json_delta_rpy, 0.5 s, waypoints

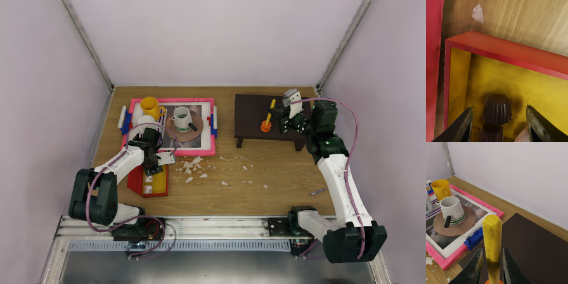R 330 -193 323, 75 59 -30, 62 -78 0, 10. L 245 266 32, 19 4 -98, -93 -33 -19, 36. Camera -173 16 950, 51 0 -86, 0 -100 0

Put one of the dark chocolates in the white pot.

{"right": {"position": {"x": 0.0, "y": -0.1, "z": 0.1}, "rotation": {"roll": -0.1, "pitch": -0.1, "yaw": 0.0}, "grip": 0.00}, "left": {"position": {"x": 3.5, "y": 1.5, "z": -11.3}, "rotation": {"roll": 1.1, "pitch": 0.3, "yaw": 0.3}}}
